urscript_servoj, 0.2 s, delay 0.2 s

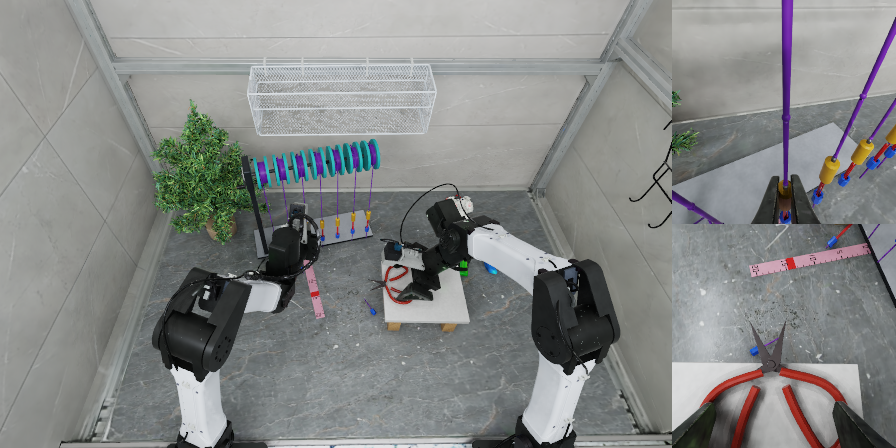R joints 18 110 81 -47 -36 -66, 355 -86 103, 0 62 -79, 100 -2 -1, 83. L joints -21 110 52 43 -8 -2, 496 138 138, 94 -22 -25, -22 -97 1, 11. Camera -120 71 895, 64 -1 -77, -1 -100 0
servoj([0.3141, 1.9255, 1.4179, -0.8227, -0.6224, -1.1601]) # right
rq_move(30) # right
servoj([-0.3678, 1.9152, 0.9041, 0.7549, -0.1358, -0.0415]) # left
rq_move(226) # left

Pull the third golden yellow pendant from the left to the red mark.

rq_move(29) # right
servoj([-0.4279, 1.7783, 0.6656, 0.8496, -0.1359, -0.0364]) # left
rq_move(237) # left
